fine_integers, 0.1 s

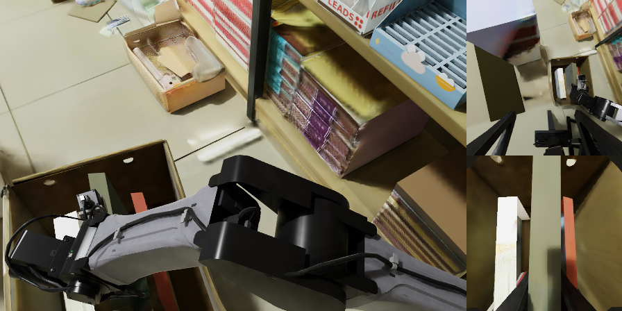R 304 129 -237, 50 0 -86, 7 -100 4, 31. L 274 354 171, 50 -1 -87, -2 -100 0, 92. Camera -6 14 439, 55 -16 -82, -28 -96 0
30384,12898,-23710,30089,1207,8112,3086,27382,35359,17148,30337,-332,8081,9200

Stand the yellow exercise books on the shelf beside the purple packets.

32684,13305,-7569,30336,505,10405,0,27380,35357,17153,30336,-332,8083,9200
